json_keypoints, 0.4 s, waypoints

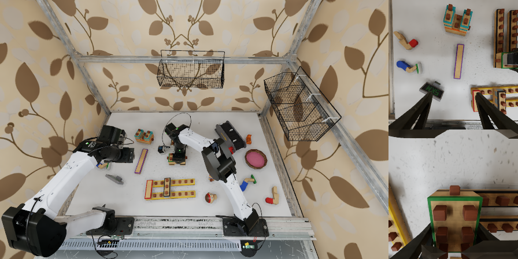R 344 20 40, 0 14 -99, 100 2 0, 63. L 271 264 180, 41 0 -91, 0 -100 0, 80. Camera -112 -76 867, 63 1 -78, 1 -100 0
{"right": {"points": [344.2, 3.7, 158.9, 302.7, 19.5, 39.9, 385.8, 21.0, 40.1]}, "left": {"points": [222.1, 264.2, 289.5, 270.9, 214.6, 179.7, 270.9, 314.4, 180.0]}}

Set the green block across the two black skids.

{"right": {"points": [343.1, 1.8, 139.3, 309.2, 13.7, 21.1, 367.4, 14.7, 18.9]}, "left": {"points": [221.9, 264.5, 289.2, 271.5, 214.6, 179.9, 271.8, 314.0, 180.0]}}
